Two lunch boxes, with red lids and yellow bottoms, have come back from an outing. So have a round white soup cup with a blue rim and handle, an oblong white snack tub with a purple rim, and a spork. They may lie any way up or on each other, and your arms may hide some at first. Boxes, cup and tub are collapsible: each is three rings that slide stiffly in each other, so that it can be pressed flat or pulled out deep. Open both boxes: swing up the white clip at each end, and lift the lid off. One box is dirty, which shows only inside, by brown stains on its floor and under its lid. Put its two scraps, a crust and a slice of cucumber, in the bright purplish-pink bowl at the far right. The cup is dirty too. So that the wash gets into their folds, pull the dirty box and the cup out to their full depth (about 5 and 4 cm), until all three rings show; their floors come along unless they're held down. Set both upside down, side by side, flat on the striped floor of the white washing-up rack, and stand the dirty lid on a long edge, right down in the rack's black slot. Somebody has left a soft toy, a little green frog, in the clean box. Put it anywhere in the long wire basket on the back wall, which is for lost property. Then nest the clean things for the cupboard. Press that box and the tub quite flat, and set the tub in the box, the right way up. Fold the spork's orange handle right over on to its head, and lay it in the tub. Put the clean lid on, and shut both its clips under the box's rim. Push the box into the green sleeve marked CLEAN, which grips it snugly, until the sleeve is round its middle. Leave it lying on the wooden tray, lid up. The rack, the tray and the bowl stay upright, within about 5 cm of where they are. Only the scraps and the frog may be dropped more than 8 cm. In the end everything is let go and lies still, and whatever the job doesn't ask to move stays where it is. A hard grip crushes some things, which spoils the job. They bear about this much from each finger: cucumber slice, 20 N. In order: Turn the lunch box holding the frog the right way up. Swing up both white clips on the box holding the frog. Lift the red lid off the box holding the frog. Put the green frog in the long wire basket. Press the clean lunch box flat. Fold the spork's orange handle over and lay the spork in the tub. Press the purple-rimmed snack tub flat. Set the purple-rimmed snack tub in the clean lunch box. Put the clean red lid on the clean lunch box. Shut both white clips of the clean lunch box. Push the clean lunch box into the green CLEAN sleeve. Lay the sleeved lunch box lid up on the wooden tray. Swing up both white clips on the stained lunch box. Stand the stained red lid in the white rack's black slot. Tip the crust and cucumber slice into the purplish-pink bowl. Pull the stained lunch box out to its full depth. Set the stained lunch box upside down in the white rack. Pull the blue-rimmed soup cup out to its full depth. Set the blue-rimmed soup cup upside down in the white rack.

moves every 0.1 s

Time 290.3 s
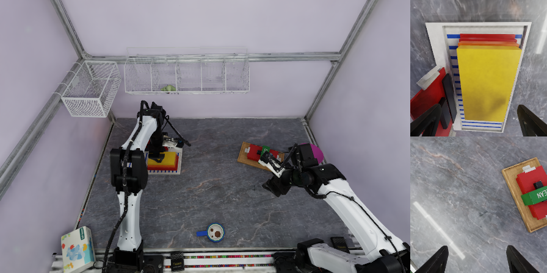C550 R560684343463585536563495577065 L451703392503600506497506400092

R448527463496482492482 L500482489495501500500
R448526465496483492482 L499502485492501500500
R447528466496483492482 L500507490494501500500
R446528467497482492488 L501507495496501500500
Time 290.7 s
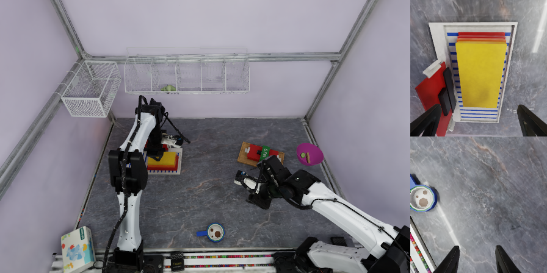C550 R541691329463590522540495592039 L451699389503600503497504400092

R445526467497482492494 L501507497497501500500
R444523468498482493500 L501507498
R442519469499481494500 L501507499
R440516470499481495500 L500507499
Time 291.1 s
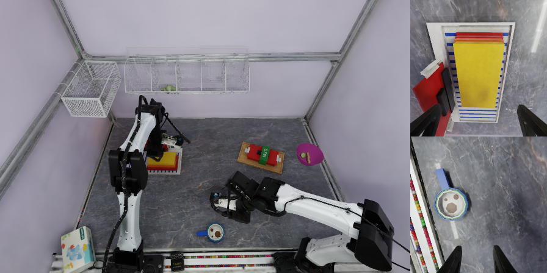C550 R523699316469595508515497599036 L451699389503600503497503400092

R440516469499480495500 L500506500
R444519471499482495500 L500506500
R449521473499483496500 L500506500
R466524482499489497500 L500503500
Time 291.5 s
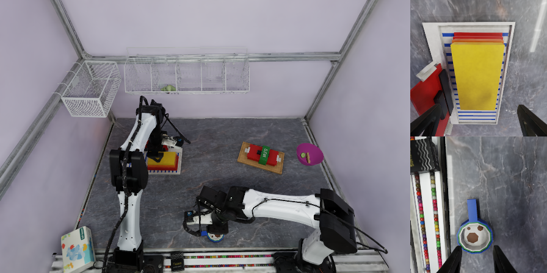C550 R506706306474596500495499600036 L451701389503600501497501400092

R480527491500494498500
R493519497
R496511498
R500507497
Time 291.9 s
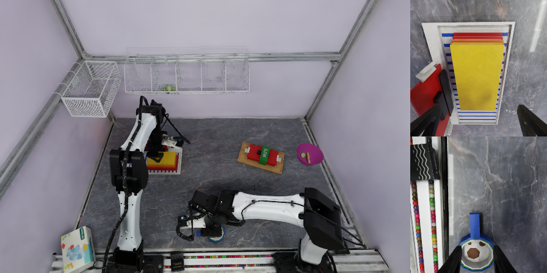C550 R502710306474597499492499600036 L451701389503600501496501400092

R501507496
R503507496
R503507496
R504507496
